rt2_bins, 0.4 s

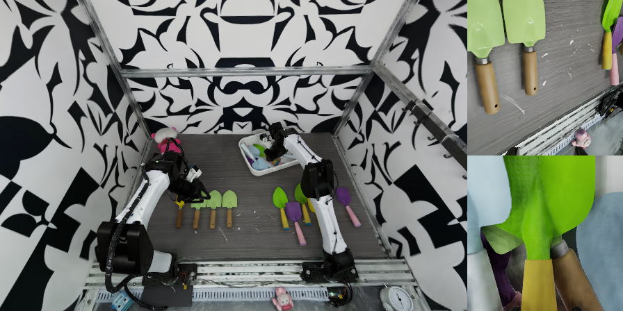R 537 -145 41, 24 10 -96, 54 -84 4, 35. L 236 177 172, -2 -63 -77, 0 -77 63, 38. Camera -120 64 884, 63 -1 -78, -1 -100 0

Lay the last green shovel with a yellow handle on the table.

0 128 128 128 128 128 128 164 128 128 128 128 128 128 153
